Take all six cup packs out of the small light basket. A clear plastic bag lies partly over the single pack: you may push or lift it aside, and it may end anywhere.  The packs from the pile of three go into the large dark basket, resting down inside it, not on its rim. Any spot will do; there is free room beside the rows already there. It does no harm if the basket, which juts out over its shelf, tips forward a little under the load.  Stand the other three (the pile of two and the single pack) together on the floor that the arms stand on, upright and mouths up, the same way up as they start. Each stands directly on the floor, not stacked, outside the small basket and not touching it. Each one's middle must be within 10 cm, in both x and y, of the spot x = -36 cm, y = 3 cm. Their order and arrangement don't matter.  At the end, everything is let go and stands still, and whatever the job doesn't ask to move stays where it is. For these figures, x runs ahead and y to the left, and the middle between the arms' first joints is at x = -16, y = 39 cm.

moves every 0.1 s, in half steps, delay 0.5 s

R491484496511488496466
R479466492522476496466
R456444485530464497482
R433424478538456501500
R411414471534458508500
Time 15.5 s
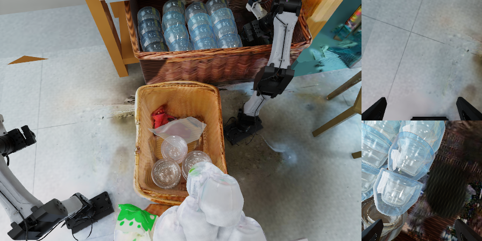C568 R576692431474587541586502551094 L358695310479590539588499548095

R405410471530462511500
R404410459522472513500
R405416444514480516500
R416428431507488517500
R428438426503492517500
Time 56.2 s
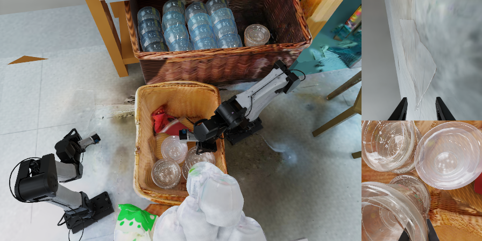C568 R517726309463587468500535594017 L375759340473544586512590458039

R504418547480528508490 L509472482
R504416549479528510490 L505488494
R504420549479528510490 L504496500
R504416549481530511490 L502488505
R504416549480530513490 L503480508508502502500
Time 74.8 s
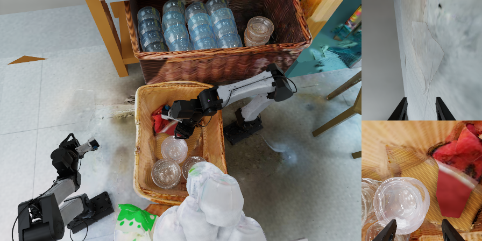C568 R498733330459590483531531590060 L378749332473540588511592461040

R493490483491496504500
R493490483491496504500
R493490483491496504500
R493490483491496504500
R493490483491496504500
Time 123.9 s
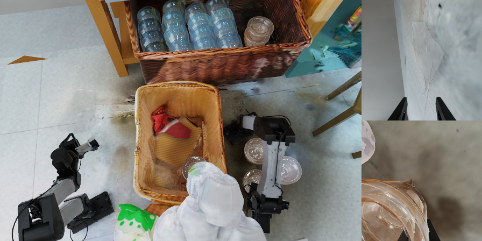C568 R580757270521596520475525407019 L378749332473540588511592461040

R507510517512502495490
R507510517512502495490
R507510517512502495490
R507510517512502495490
R506510514510502494490
R504508511508500497490
R501506507
R499506506
R497506505
R497506505
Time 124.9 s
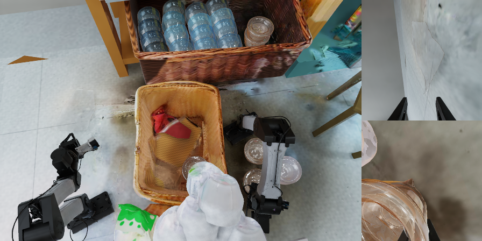C568 R581758271523595523475528407019 L378749332473540588511592461040

R497506505
R497506505
R497506505
R498506504
R496506503
R497504501
R496504500
R496504500
R496504500
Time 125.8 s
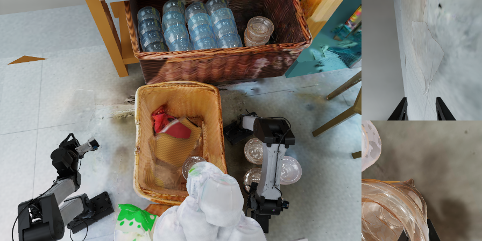C568 R581758272524594524475530408019 L378749332473540588511592461040

R496504500
R496504500499500502540
R497504501499500502540
R497504501499500502534
R498496495
R497492492
R500492491
R500492491
R500492491
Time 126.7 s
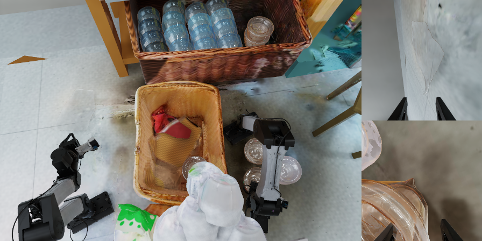C568 R581760273524593527475533409059 L378749332473540588511592461040

R498456490
R498420490494500499500
R494388495486514502500
R489370504477526506500
R484370523471540508500
R480376530467548508500
R477394538469552504500
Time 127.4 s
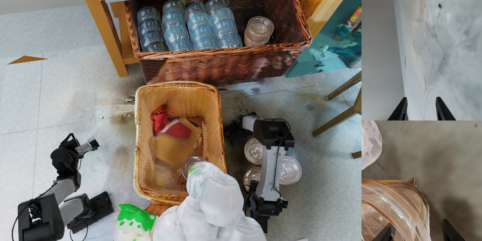C568 R581758273524593528475533409061 L378749332473540588511592461040

R478406536472554502500
R475412532470554498500
R475412532468556497500
R475412532465554494500
R475412528464554491500
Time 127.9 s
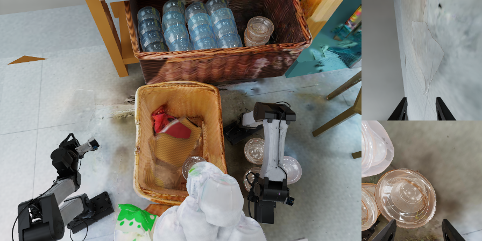C568 R578738277523597509457518412061 L378749332473540588511592461040

R473416527462552490500
R473418527463550488500
R472420524462550490500
R471422521461548489500
R468428520461548489500
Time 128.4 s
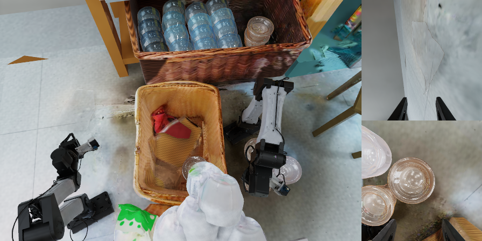C568 R572723285521597486430505429061 L378749332473540588511592461040

R466430519460546491500
R462434517462546492500
R461436516461546494500
R456442516462548495500
R451448513462548495500
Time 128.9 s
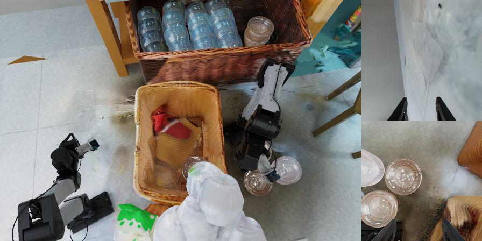C568 R564712291516591463411498455061 L378749332473540588511592461040

R444452510464548496500
R438456507463548497500
R433462505465548498500
R429466503467548499500
R421470501469546500500
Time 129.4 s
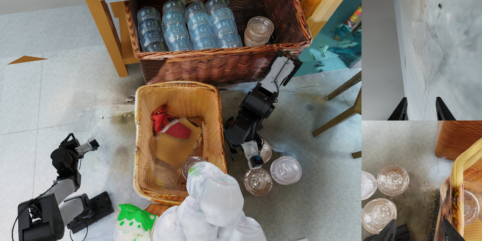C568 R554705299506585448401499488061 L378749332473540588511592461040

R413476499471546499500
R411486496476544499500
R409494490479542501500
R412504488481538502500
R411512487485538504500
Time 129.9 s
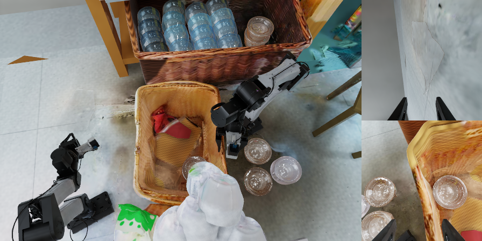C568 R542705303492580441403507522061 L378749332473540588511592461040

R412514488486536506500
R415520487489536508500
R417526488490536511500
R421526488492534512500
R426530488493534514500
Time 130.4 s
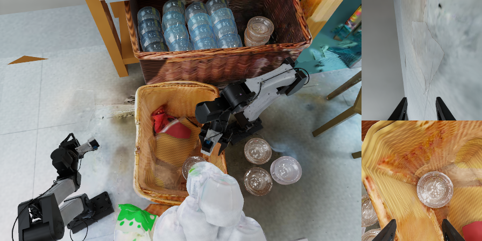C568 R527712304486580442413519547061 L378749332473540588511592461040

R428524487492532516500
R439510488491526518500
R445502486490524520500
R450496484489520521500
R456496485490518520500
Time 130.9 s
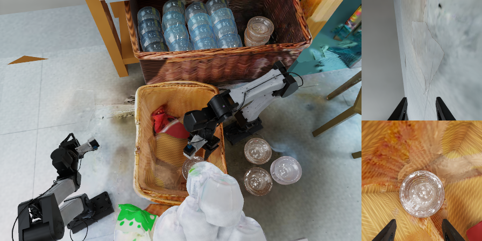C568 R518726304482583448426523563061 L378749332473540588511592461040

R458492486490516520500
R461486485490514520500
R463482484490512520500
R465480485490510520500
R465480485490510520500
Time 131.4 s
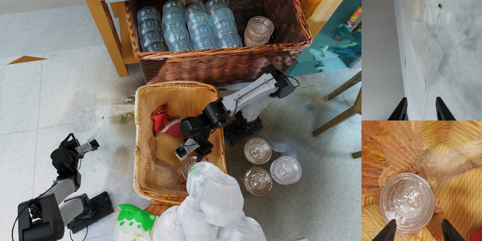C568 R513736304477585453435523573061 L378749332473540588511592461040

R467482486490510520500
R468478484490508520500
R470472485490506520500
R470466485490504520500
R471464486488504519500
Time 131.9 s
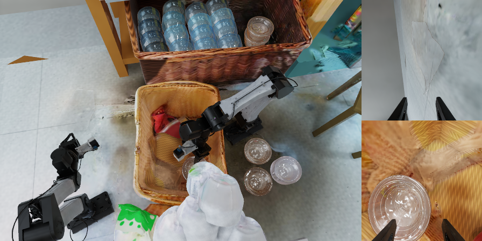C568 R511740304474585455439522576061 L378749332473540588511592461040

R474466485488502519500
R474466485488502519500
R474466485489502517500
R474466485489502517500
R474464485489502517500
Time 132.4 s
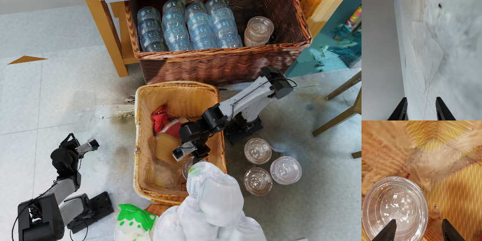C568 R511741304473586456441521578061 L378749332473540588511592461040

R474464485488502519500
R474462485488502519500
R474462485488502519500
R474462485488502519500
R474462485488502519500
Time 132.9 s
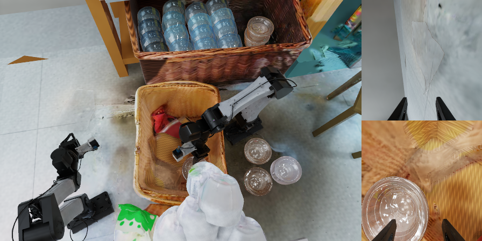C568 R511742304473586456441521578061 L378749332473540588511592461040

R500500500500500500500
R500500500
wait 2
R496494498
R495492497
R495492497
R493506492500500500500
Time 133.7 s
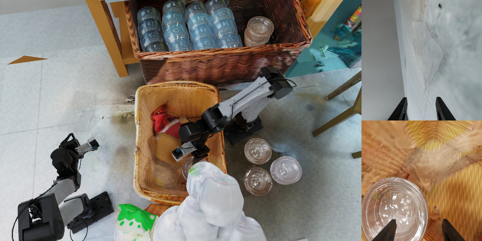C568 R511742304474586456441522578061 L378749332473540588511592461040

R490538484506496487500
R487568476513494478500
R486564475513494479500
R487528482506496492500
R486496488
R489490495
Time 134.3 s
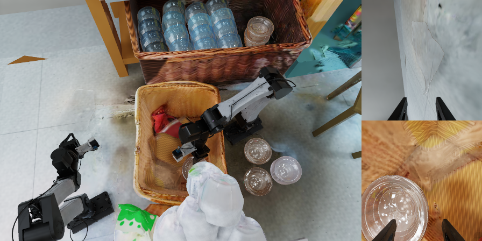C568 R511745304477588458442522578061 L378749332473540588511592461040

R489490495
R489490495
R489490495
R489490495
R489490495
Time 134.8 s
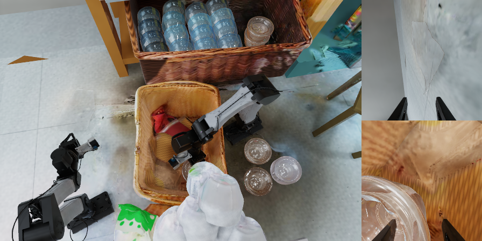C568 R511754302488592463443524578061 L378749332473540588511592461040

R489490495
R491492496
R495494497
R497496496
R497498496
R497498496
R496498498
R496496498
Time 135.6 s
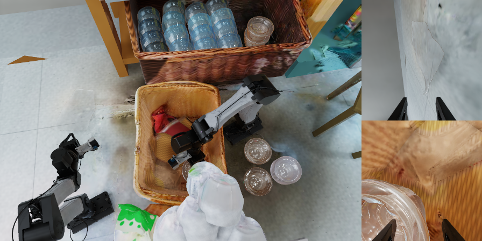C568 R510753301487592463442524578061 L378749332473540588511592461040

R496496498
R496498498
R496498498
R496498498
R496498498
R496498498499500502460
R496498498499500502460
R496498498499500502460
R497500501500500500478
R499500502500500500480
R499500502500500500480
R502500501500500500480
R503462504493500510490
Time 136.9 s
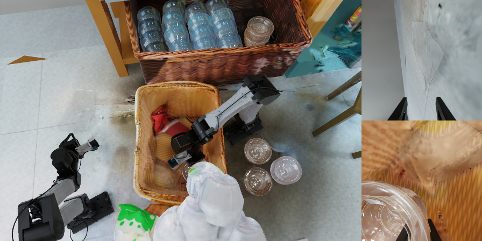C568 R510753301486592462442524578020 L378749332473540588511592461040

R506424505487500522490
R508390515480512526490
R512374526476522521490
R513390547479534507490
R512406562480544495490
R513410569478548491490
R514408570477550493490
R520408572476550495490
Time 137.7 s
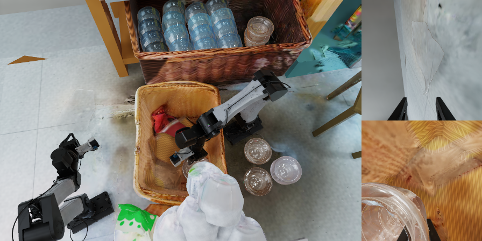C568 R509738301472585455441522578020 L378749332473540588511592461040

R520408572476550495490
R520410572473550496490
R522412572473550496490
R523416570474550498490
R523416565473548500490
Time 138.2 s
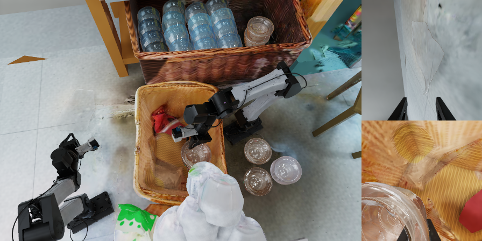C568 R510720315458580457467530589020 L378749332473540588511592461040

R523418565475548501490
R521420566475548501490
R521422566474548503490
R521426564476548504490
R521428562476546504490
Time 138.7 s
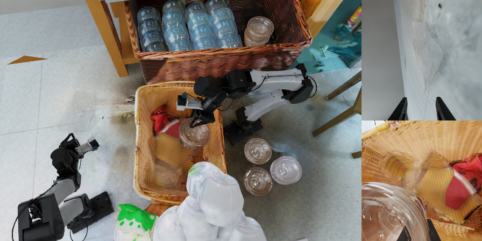C568 R511703332443574465498542591020 L378749332473540588511592461040

R520426559475546505490
R516426562474546507490
R514428561474546507490
R515428559475546510490
R516426557476544513490
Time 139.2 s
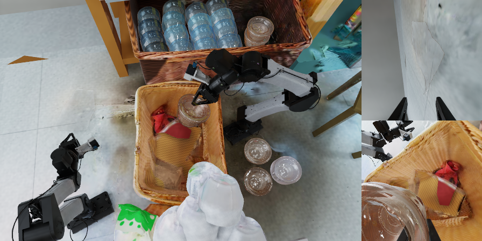C568 R513687347431569479527552581020 L378749332473540588511592461040

R517428560475546514490
R517428560477546515490
R519436561478546513490
R521442562479544514490
R527452563480546513490
